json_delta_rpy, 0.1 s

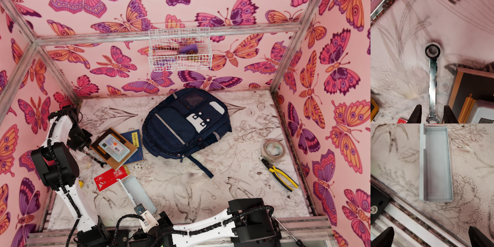R 42 104 102, 53 35 -77, 55 -83 0, 86. L 391 433 61, -8 6 -99, 81 -58 -11, 25. Camera -96 -45 983, 54 -1 -84, -5 -100 -3

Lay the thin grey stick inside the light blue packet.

{"right": {"grip": 0.92}, "left": {"position": {"x": 0.1, "y": -0.3, "z": -5.6}, "rotation": {"roll": -0.1, "pitch": 0.2, "yaw": -0.1}, "grip": 0.26}}
